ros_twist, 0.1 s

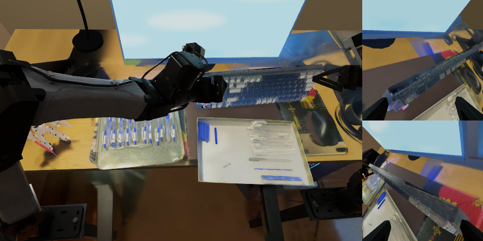R 336 -388 134, 48 73 -49, 52 -68 -51, 92. L 321 -48 127, 57 -66 -49, -45 -75 49, 92. Camera -70 77 595, 51 -7 -86, -7 -100 4

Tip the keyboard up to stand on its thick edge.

right_twist: {linear: {x: 0.029, y: -0.055, z: -0.035}, angular: {x: -0.40, y: -0.09, z: -0.09}}
right_gripper: {position: 0.092}
left_twist: {linear: {x: 0.031, y: 0.060, z: -0.063}, angular: {x: 0.30, y: 0.08, z: 0.27}}
left_gripper: {position: 0.092}
